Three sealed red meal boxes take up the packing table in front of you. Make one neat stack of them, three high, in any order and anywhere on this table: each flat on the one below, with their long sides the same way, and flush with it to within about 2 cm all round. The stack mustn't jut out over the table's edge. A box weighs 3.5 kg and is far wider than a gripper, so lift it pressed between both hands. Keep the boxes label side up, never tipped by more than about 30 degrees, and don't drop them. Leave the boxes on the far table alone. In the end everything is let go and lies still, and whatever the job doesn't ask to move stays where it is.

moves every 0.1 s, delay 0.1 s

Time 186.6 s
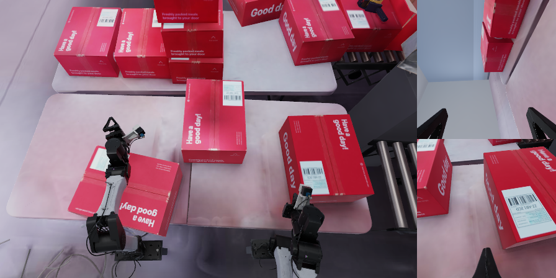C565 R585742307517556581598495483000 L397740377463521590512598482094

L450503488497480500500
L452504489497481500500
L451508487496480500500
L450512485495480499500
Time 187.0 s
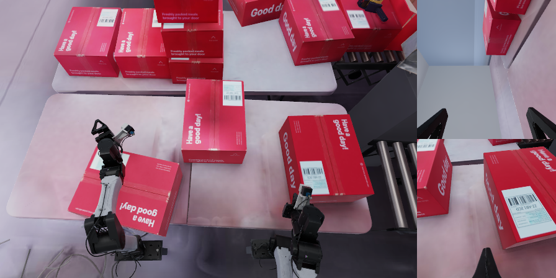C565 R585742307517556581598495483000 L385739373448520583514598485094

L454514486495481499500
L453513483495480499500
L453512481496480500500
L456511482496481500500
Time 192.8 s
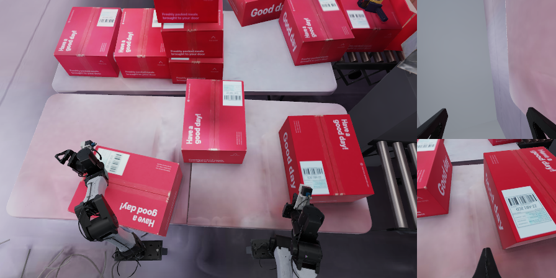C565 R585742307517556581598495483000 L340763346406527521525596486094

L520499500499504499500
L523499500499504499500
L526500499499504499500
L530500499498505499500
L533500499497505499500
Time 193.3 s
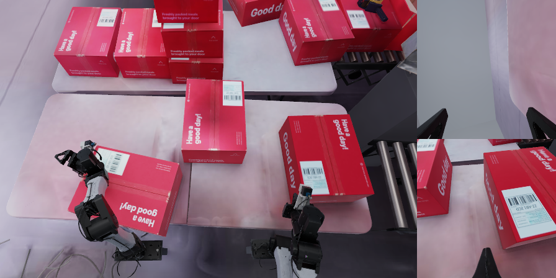C565 R585742307517556581598495483000 L340763345406526521524596489094

L535501500496506499500
L537501502495506499500
L538501503495507499500
L539502504495507499500
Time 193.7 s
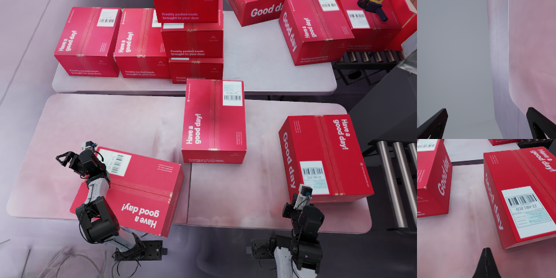C565 R585742307517556581598495483000 L342763344405525520524597490094

L500500500500500500500
L500500500500500500500
L495501503
L497502504
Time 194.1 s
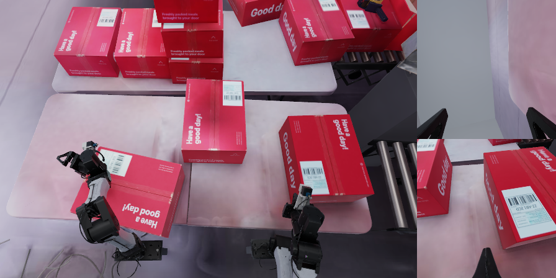C565 R585742307517556581598495483000 L342763344405525520524597490094

L498503503
L499503502
L500502502
L501502502
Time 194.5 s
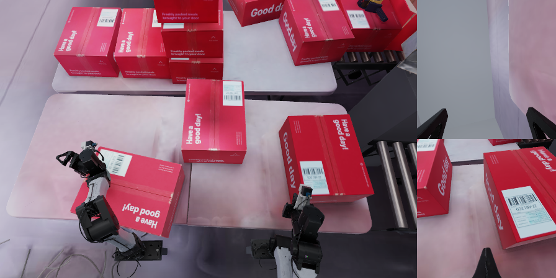C565 R585742307517556581598495483000 L342763345405525519524597490094

L496497503500501500500
L491492503500500501500
L488493492
L488497480
L490501470
L494499466499503500500
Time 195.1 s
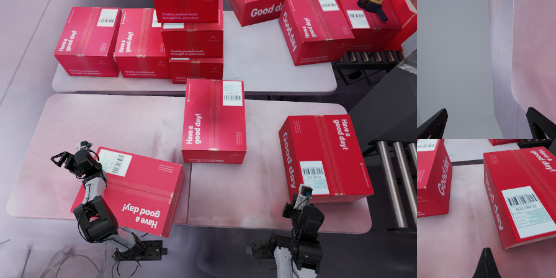C565 R585742307517556581598495483000 L337762341405525516524597491094

L498491468501504502500
L499487471503505503500
L501489472502505503500
L502491471502505503500
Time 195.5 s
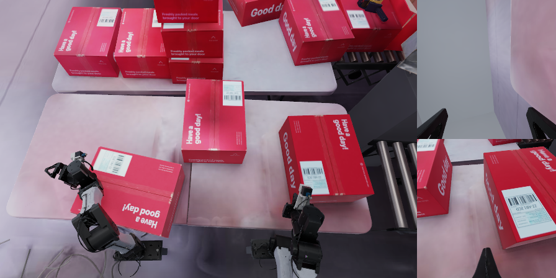C565 R585742307517556581598495483000 L333763329405527514526596490094

L507494483501506502500
L511495496500507501500
L514497505500508501500
L516500506499507500500
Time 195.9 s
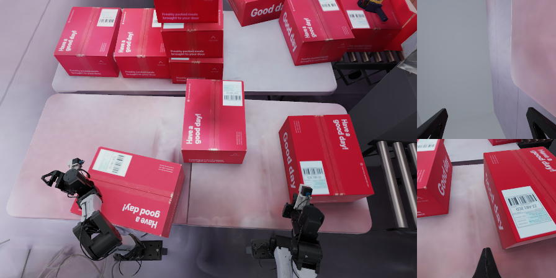C565 R585742307517556581598495483000 L333762322405527515525596490094

L517502505498507500500
L518501506498507499500
L517501504498505499500
L515501501499504500500
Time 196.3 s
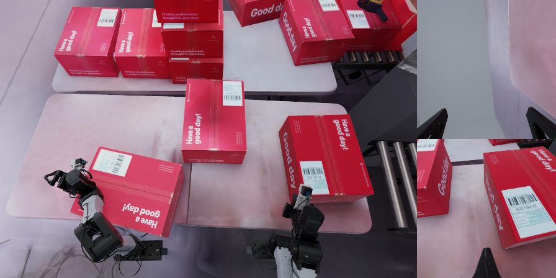C565 R585742307517556581598495483000 L336763323405528518526596488094

L514502500499503500500
L514502498499503500500
L513499498
L513498497
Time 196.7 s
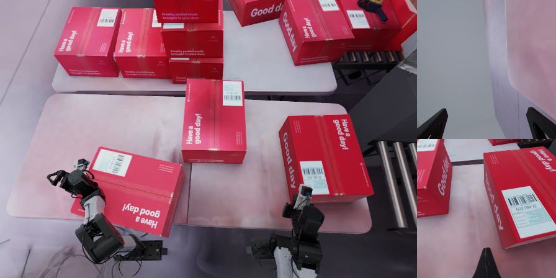C565 R585742307517556581598495483000 L338764323406528519526596487094

L514498496
L515498495499501500500
L517499495
L518499494
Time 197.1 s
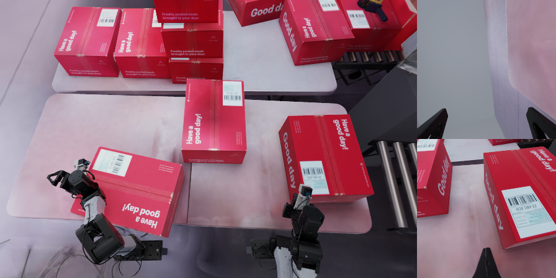C565 R585742307517556581598495483000 L338763323406528519526596488094

L520500493
L521500495498502499500
L522502497498503499500
L522502499498504499500
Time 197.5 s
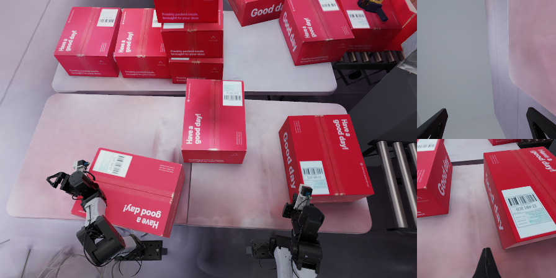C565 R585742307517556581598495483000 L338763320405527516526596489094

L523503499498504499500
L524504500497504499500
L525504502497505498500
L525504503497505498500
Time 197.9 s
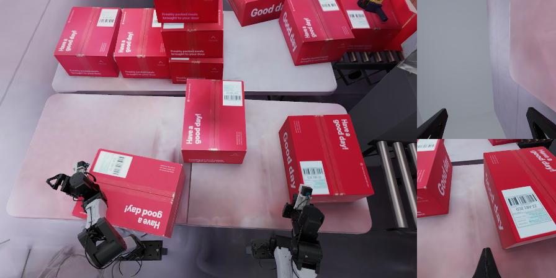C565 R585742307517556581598495483000 L339762318404526514525596490094

L526505503497506498500
L526506504497506498500
L526506505497507498500
L526507506497507497500
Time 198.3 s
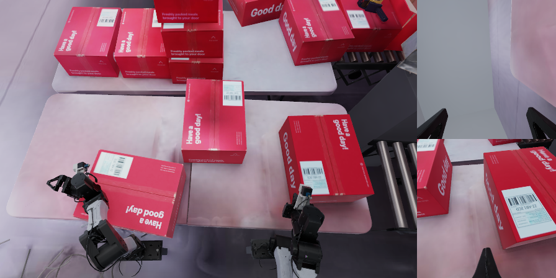C565 R585742307517556581598495483000 L341761316404525511524597491094

L526507506497507497500
L527508506497507497500
L527508506497508497500
L527509507497508497500
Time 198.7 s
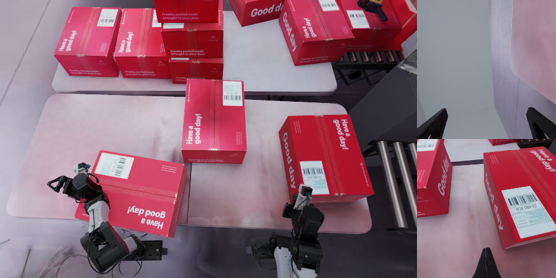C565 R585742307517556581598495483000 L342760315404525510524597492094

L527509507497508497500
L526510507497508497500
L527510508497508497500
L527511508497508496500
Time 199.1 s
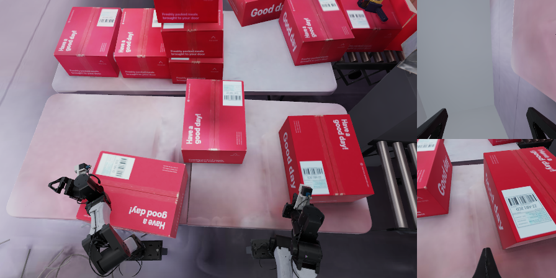C565 R585742307517556581598495483000 L344760314403524509523597493094

L527512508496509496500
L527512508496509496500
L527512508496509496500
L527512509496509496500
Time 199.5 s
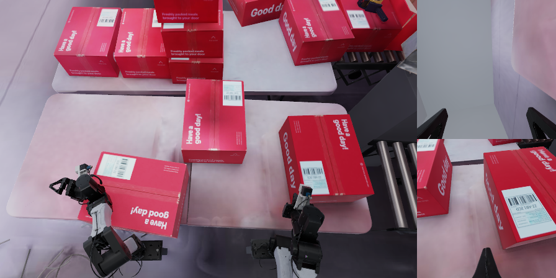C565 R585742307517556581598495483000 L346759313403523507523597494094

L526513508496509496500
L526513508496509496500
L526514507496508496500
L526515506495508496500
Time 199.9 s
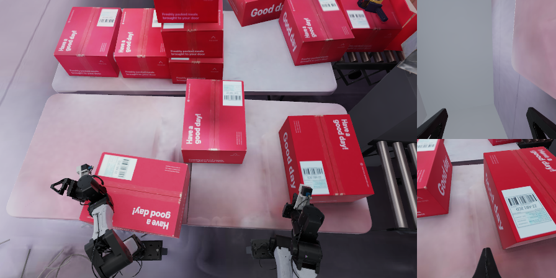C565 R585742307517556581598495483000 L348758312403523508522597494094

L526516506495507496500
L523517503494506496500
L515519497494503496500
L514519495494502496500
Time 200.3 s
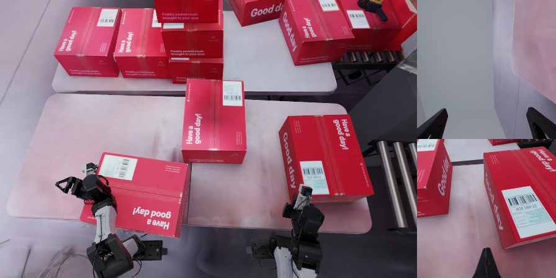C565 R585742307517556581598495483000 L352757314403522513522597494094

L516518494494502496500
L517518494494502496500
L519518493493502496500
L520518493493502496500
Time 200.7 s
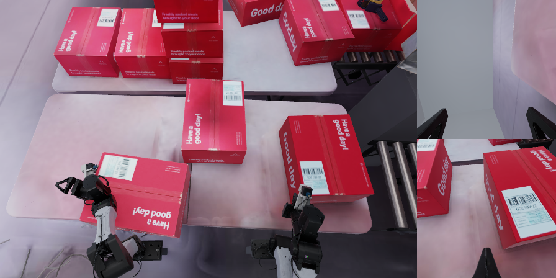C565 R585742307517556581598495483000 L352757314403522512522598496094

L521518494492502496500
L522518495492503496500
L522518497492504496500
L523518498493504496500
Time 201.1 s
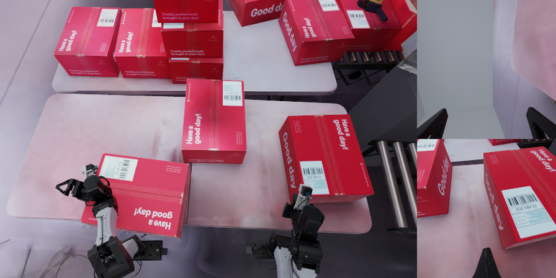C565 R585742307517556581598495483000 L354757312403522509521598497094

L523518499493505496500
L522517499493505496500
L523518500493505495500
L523517501493505495500
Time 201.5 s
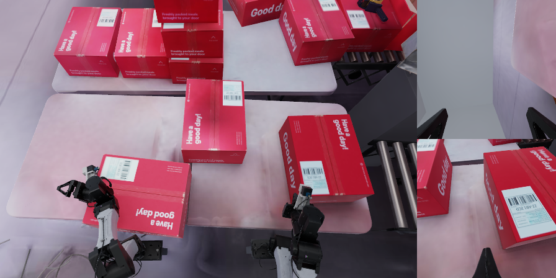C565 R585742307517556581598495483000 L355757310403522508521598497094

L523517501494506496500
L523517501494506496500
L522517501494506496500
L523517502494506496500
